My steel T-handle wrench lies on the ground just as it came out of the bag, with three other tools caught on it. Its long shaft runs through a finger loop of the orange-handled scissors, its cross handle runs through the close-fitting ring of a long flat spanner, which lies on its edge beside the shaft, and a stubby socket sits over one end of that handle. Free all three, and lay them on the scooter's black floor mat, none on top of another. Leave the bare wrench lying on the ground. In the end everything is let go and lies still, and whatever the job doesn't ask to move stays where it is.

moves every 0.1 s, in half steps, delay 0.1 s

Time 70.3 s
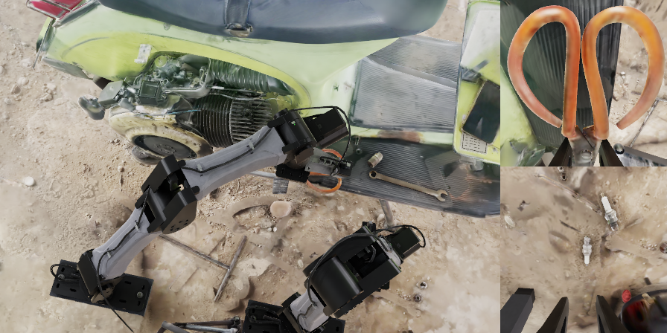C569 R562856310502600500599498488028 L527814369508598517477518404026

L559530537507496476490
L559524537508496478490
L561516538509496476490
L559516538509496476490
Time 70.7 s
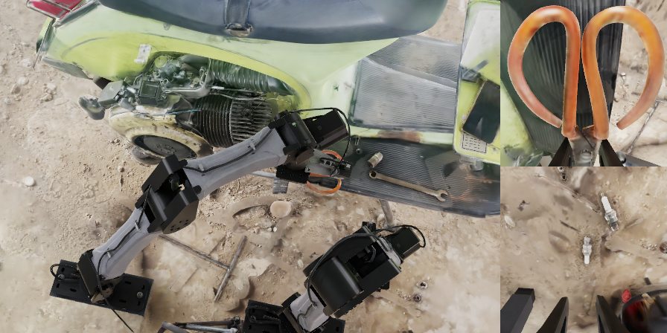C569 R562856310502600500599498488028 L527816369507598517477518404026

L559516538509496476490
L557514535508496478490
L551508530508498480490
L548498524510498479490
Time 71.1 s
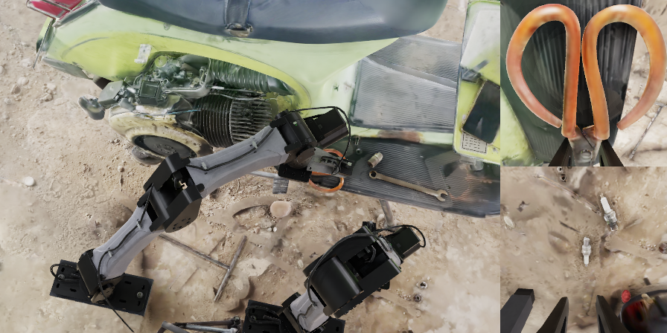C569 R563856310502600500599498488028 L529819370509598516478518404026

L542494524510498481490
L537494521509498484490
L528496517508498488490
L521496512506498491490
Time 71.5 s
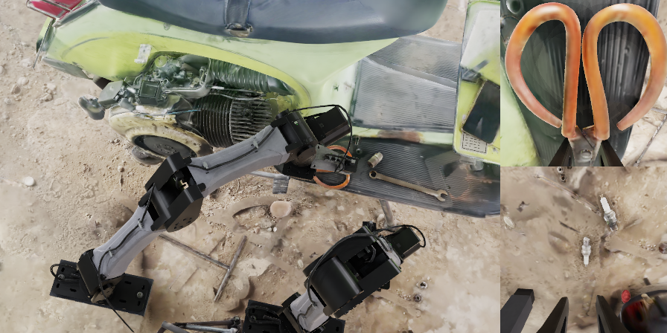C569 R563856310502600500599498488028 L532818372514597518479521405026

L514498507505498493490
L507498505
hold
L493500497
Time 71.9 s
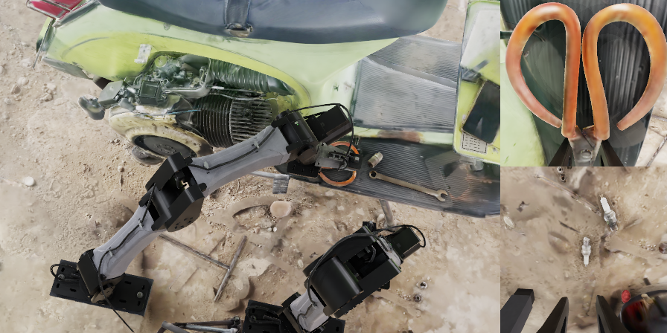C569 R563856310502600500599498488028 L535818374519596521480524405026

L493500495
L491500496
L493500495
L493500495
L493500495
L493500495
L493500495
L493500495498500502514
L493500495498500502513
L493500495498502502511
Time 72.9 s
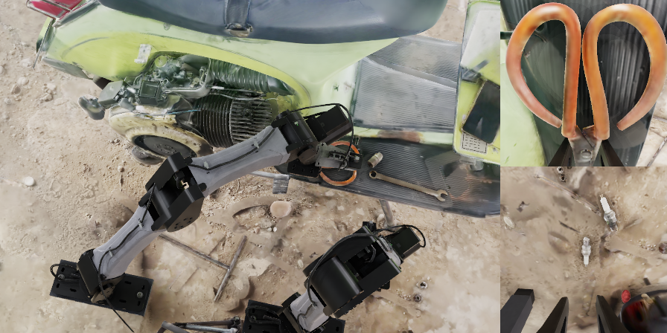C569 R563856310502600500599498488028 L535818374519596522481525405032

L492504491495502505500
L492504491495502505500
L494504491495502505500
L492492490495502505500
L490482490495502505500
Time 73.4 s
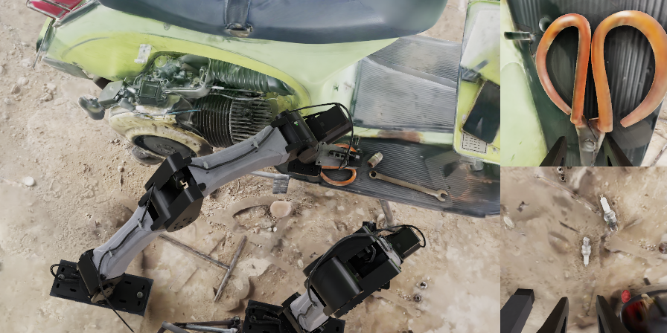C569 R563856310502600500599498488028 L535818375519596522481526405037

L494462491
L503442493
L506430482504502491500
L501428467504500491500
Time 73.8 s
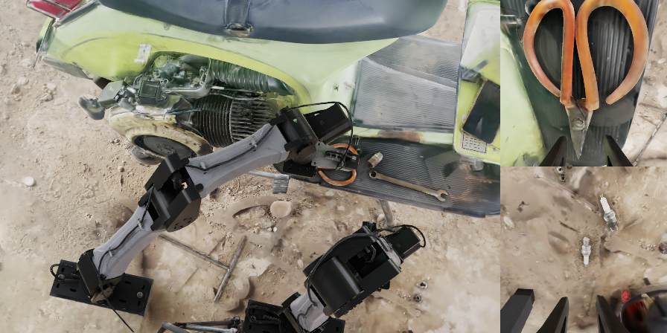C569 R563856310502600500599498488028 L531815372514597519480522404037

L490430445504500491500
L488418427505500487500
L496420442509500484500
L499422449510498481500
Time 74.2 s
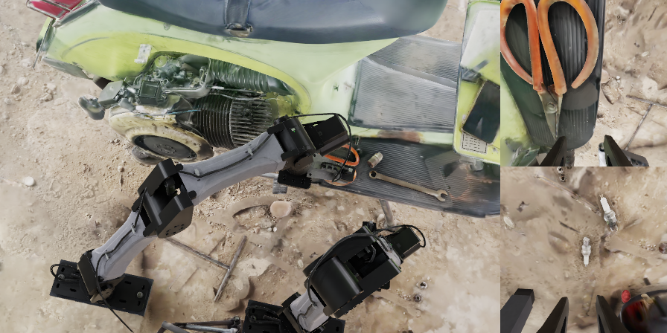C569 R563856310502600500599498488028 L527811363511598516478518404037

L501436457511496483500
L497446458509496486500
L509448474511496483500
L510446481511496483500
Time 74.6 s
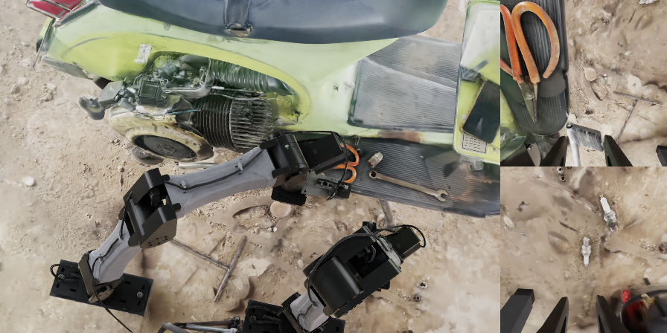C569 R563856310502600500599498488028 L524807353511598515477517404037

L510446488511496483500
L508448488511496483500
L506450489511498485500
L506450491511498485500
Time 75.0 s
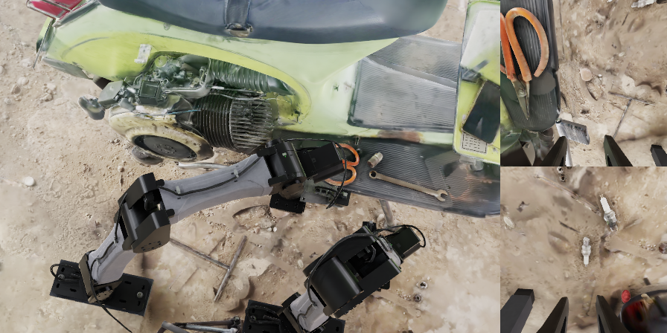C569 R563856310502600500599498488028 L524805349512598515478517404037

L509452492513498485500
L507454492511496485500
L507454494511496485500
L508454498511496485500
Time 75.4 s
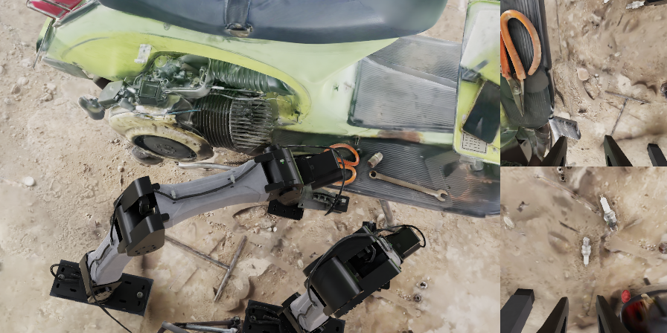C569 R563856310502600500599498488028 L523804346512598515478518404037

L509456504512498487500
L509458506512498487500
L510460508512498487500
L512458510511498485500
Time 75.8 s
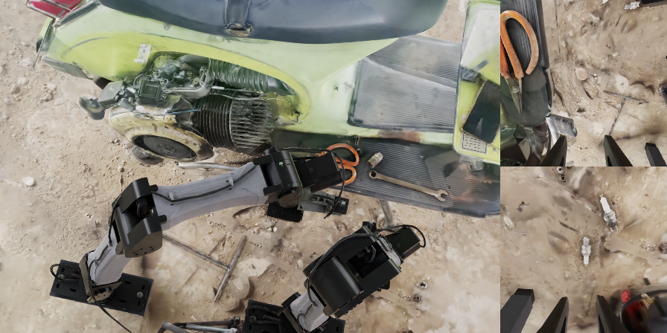C569 R563856310502600500599498488028 L522803345512598515479517404037

L512458510513498485500
L512458510513498485500
L512464510512498487500
L512476508508500490500
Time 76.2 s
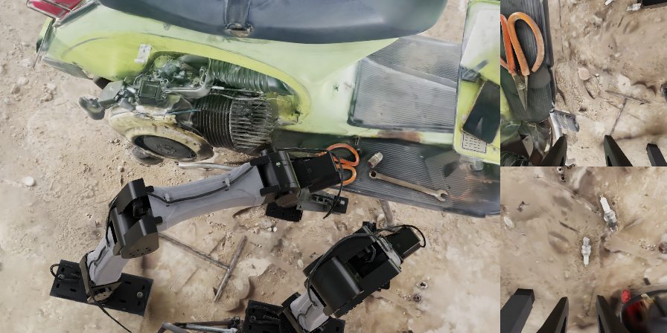C569 R563856310502600500599498488028 L522800345514597518480521404037

L512492508505500493500
L513498505
L513498503
L509500502
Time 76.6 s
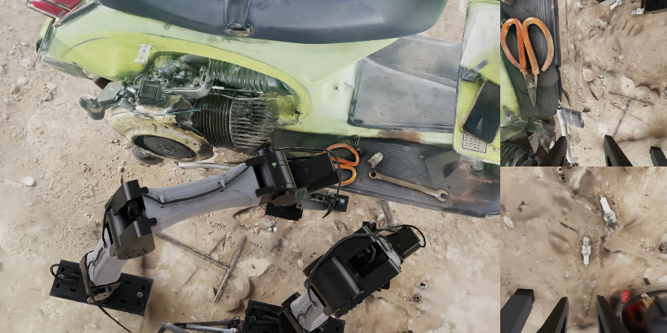C569 R563856310502600500599498488028 L523798346517596520480523405037

L504500501
hold
hold
hold
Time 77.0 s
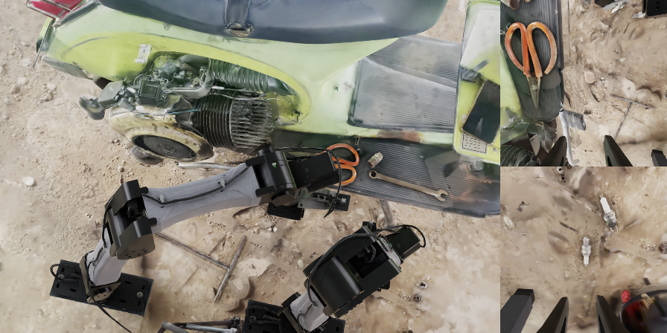C569 R563856310502600500599498488028 L524798346518596521481524405037

hold
hold
hold
hold
